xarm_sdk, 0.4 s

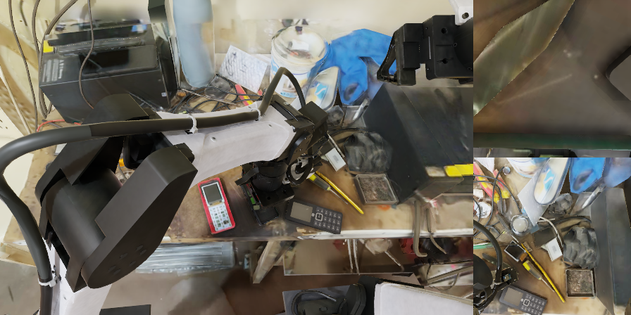R 277 -279 309, 50 0 -87, 0 -100 -1, 92. L 236 -94 15, -1 0 -100, -95 -33 1, 18. Camera 6 0 578, 50 -8 -86, -9 -100 4
right.set_servo_cartesian([277.4, -278.6, 308.7, -179.7, -29.9, -0.4])
right.set_gripper_position(850)
left.set_servo_cartesian([236.0, -93.9, 15.3, 179.5, 0.2, -71.0])
left.set_gripper_position(165)

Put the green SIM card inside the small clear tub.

left.set_servo_cartesian([234.2, -90.6, 11.3, 179.7, 0.8, -71.0])
left.set_gripper_position(92)
